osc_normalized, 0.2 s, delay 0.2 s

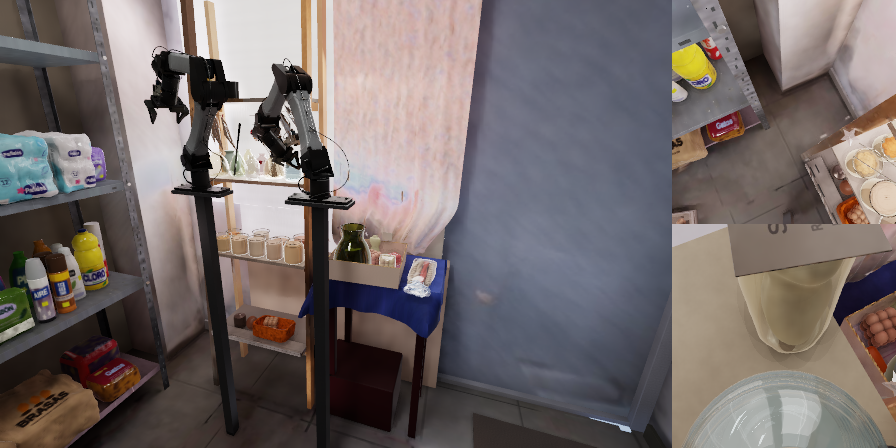R 324 27 62, 60 -30 -75, -43 -90 2, 75. L 95 448 248, 25 55 -80, 91 -41 0, 92. Camera -947 -620 260, 90 32 -31, 33 -94 0

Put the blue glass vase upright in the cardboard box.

[-0.100, 0.081, 0.065, -0.013, 0.011, -0.026, -0.48, 0.000, 0.000, 0.000, 0.000, 0.000, 0.000, -1.00]
